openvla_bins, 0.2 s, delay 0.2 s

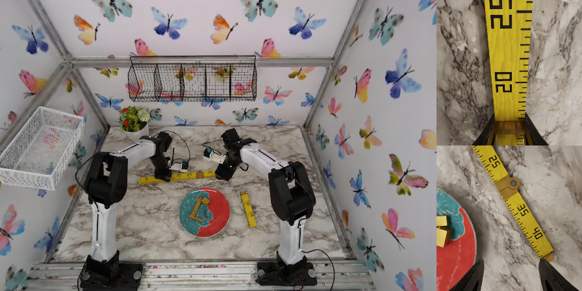R 12 117 931, -37 46 80, 41 -70 59, 61. L -237 150 1001, 10 64 76, 11 76 -64, 30. Camera 884, 0 -63 -77

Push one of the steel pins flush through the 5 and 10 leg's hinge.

128 128 128 128 128 128 171 128 127 128 128 128 128 132
